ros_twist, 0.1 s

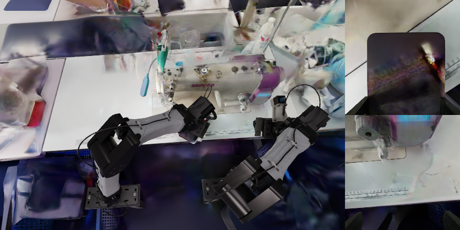R 210 -390 138, 60 -4 -80, -7 -100 -1, 92. L 260 -116 61, 34 -22 -91, -57 -82 -1, 79. Camera -85 -13 828, 46 -2 -89, -7 -100 -2

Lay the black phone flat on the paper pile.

right_twist: {linear: {x: 0.000, y: 0.000, z: 0.000}, angular: {x: 0.00, y: 0.00, z: 0.00}}
right_gripper: {position: 0.092}
left_twist: {linear: {x: 0.013, y: -0.074, z: -0.034}, angular: {x: -0.01, y: -0.04, z: 0.15}}
left_gripper: {position: 0.073}
